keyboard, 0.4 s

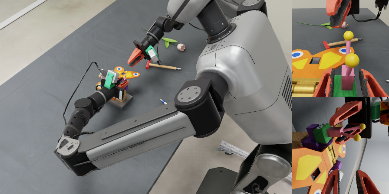R -68 792 919, -63 38 -67, -34 -92 -20, 17. L -97 832 845, 55 19 81, 83 1 -56, 25. Camera 983, 0 74 67, 100 0 0

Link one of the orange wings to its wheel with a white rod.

L> a5 r2 s7
